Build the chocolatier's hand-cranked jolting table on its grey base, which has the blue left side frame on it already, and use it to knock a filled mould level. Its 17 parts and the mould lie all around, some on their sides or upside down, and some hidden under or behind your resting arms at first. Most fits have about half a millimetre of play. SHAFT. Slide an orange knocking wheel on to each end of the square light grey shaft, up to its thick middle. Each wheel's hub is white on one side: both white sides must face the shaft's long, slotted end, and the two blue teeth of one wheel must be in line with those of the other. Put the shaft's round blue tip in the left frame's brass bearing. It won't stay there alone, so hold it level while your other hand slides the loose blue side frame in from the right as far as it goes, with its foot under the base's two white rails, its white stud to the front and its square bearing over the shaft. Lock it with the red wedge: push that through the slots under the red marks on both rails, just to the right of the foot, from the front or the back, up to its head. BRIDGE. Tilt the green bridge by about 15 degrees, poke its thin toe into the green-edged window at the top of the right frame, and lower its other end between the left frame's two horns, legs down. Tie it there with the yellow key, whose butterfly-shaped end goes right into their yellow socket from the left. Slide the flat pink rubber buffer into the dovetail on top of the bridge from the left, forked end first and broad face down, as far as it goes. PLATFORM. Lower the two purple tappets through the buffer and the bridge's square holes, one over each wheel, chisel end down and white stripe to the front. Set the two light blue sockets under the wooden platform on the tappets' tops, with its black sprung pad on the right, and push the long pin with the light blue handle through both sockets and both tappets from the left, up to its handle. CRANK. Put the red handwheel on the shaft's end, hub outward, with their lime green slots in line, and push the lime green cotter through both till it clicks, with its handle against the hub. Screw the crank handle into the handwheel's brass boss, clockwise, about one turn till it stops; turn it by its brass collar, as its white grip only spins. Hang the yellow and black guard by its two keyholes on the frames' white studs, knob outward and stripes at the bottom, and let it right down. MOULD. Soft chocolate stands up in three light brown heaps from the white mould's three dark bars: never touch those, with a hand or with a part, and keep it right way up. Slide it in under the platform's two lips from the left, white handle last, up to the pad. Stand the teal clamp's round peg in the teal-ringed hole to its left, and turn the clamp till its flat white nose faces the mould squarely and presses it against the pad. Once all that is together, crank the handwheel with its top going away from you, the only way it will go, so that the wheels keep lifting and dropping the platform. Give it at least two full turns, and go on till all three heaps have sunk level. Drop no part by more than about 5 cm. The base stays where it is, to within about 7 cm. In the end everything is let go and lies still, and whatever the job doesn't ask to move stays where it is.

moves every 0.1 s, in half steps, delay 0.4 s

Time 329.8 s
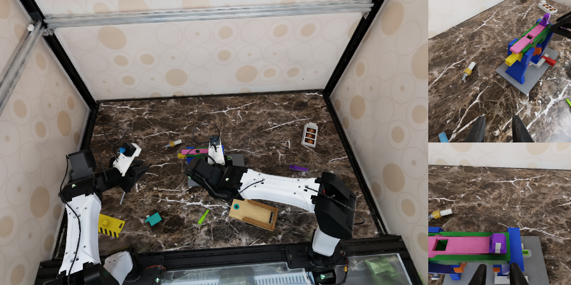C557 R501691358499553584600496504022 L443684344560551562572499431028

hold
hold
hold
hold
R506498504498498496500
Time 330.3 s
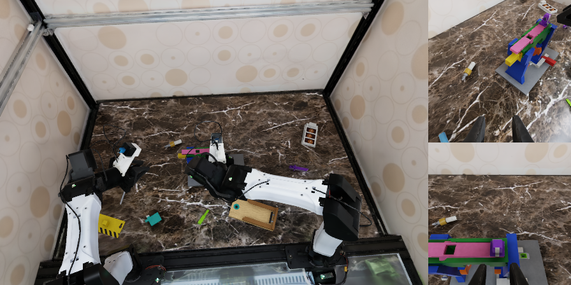C557 R502686357497551586600499504022 L443684344560551562572499431028

R513494509498498494500
R533484518495496486500
R550472528491494479500
R580458538484492469500
R597450541481490463500
R618448530473484454500
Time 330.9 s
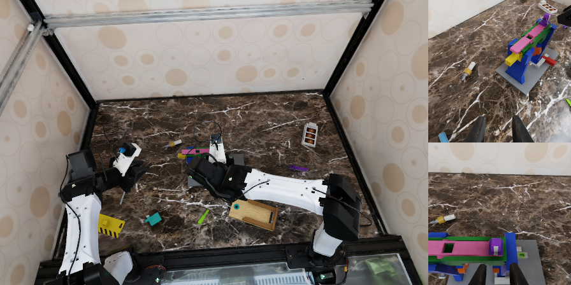C557 R504685358499552586600494505022 L443684344560551562572499431028

R633452521468478448500
R640476512456470437505
R640500506449464430505
R616552504435456423507
R594592505425452421500
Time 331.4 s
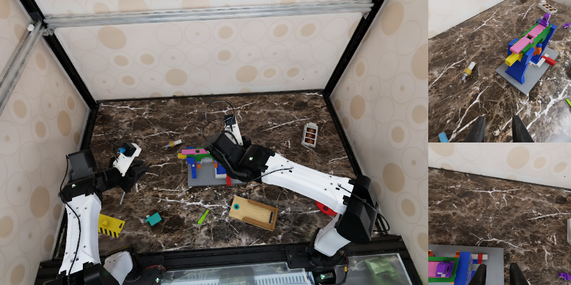C557 R523673366508557581597476507022 L443684344560551562572499431028

R572624507417448424506
R559646510413446428500
R562652502408446437507
R564644496405446447505
R569634489403446459500
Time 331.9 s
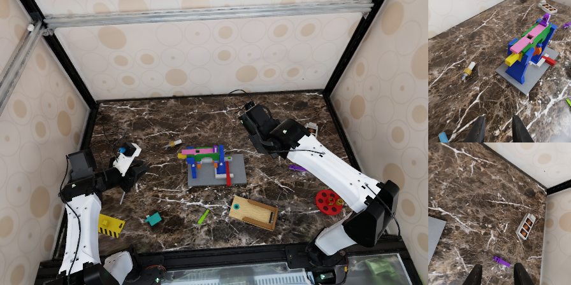C557 R548676371525574563576445535032 L443684344560551562572499431028

R572630481400446469500
R575628465395448479500
R575626453391448488500
R559608454414460496500
R543590457438472502500
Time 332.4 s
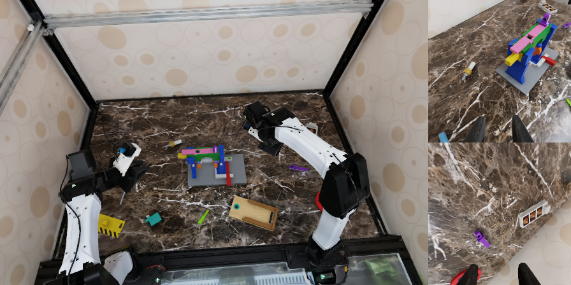C557 R562701374542587527541455580038 L443684344560551562572499431028

R521558461462482505500
R508542468474490506500
R502534474480494505500
R502530476482498505500
R504530474482500505500
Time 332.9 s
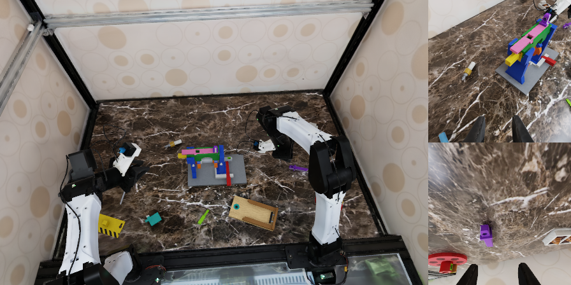C557 R574717370546589500520490597038 L443684344560551562572499431028

R504530474482500503500
R504526476484502503500
R503518482488502501500
R503508488492500501500
R503500492
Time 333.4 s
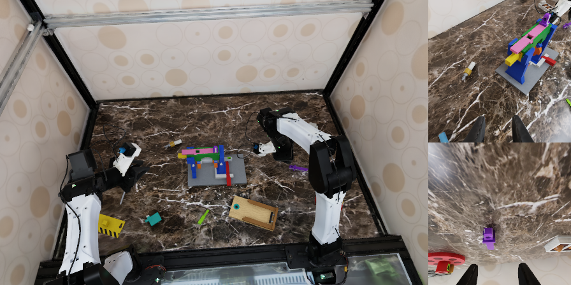C557 R574719369545589497517494598038 L443684344560551562572499431028

R502498494
R502498494
R502498496
hold
hold
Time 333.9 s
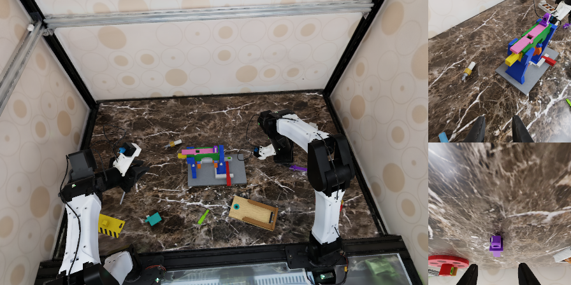C557 R574722368544590493517499598038 L443684344560551562572499431028

hold
hold
R510518499
R520538497
R524548502
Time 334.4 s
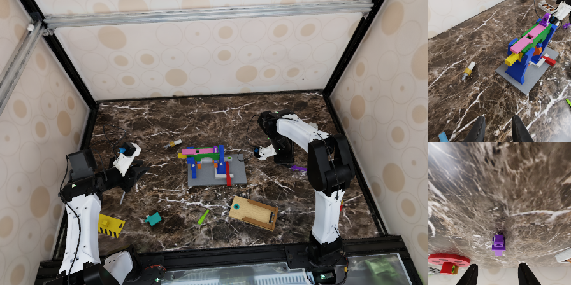C557 R574721367544590492517500598038 L443684344560551562572499431028

R519544513508500501500
R511536521512500501500
R507530521510498501500
R505520520510498501500
R505516520510498501500
R503510518508500501500
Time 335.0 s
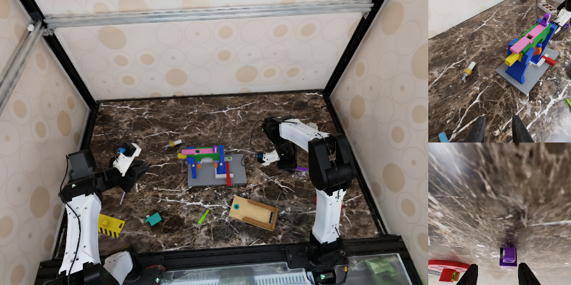C557 R579729364544589488519504598038 L443684344560551562572499431028

R501506518508500499500
R499502516508500499500
R499502516506498498500
R499502516506500498500
R499502516506500498500
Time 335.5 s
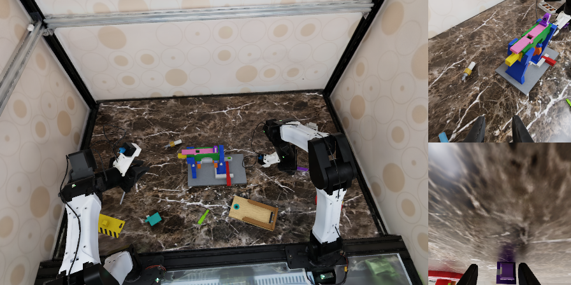C557 R580731364544589489519503598038 L443684344560551562572499431028

R499500514506500498461
R499498514506500500461
R497496510506500500483
R497496508504500500489
R500496504502500500489
R500496504502500500489
R500488502
